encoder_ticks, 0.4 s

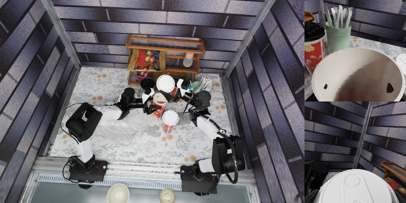R joints 13 80 45 55 -52 1, 342 -92 357, 40 89 20, 86 -44 24, 90. L joints -33 107 54 39 43 0, 345 -55 179, 23 -96 -17, -96 -25 14, 78. Camera -161 -34 1002, 53 1 -85, 6 -100 2
2201,2962,2566,2669,1459,2058,90,1675,3260,2667,2494,2535,2050,78

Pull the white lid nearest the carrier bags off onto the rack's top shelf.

2187,2946,2603,2524,1554,2004,87,1656,3311,2609,2697,2456,2054,75
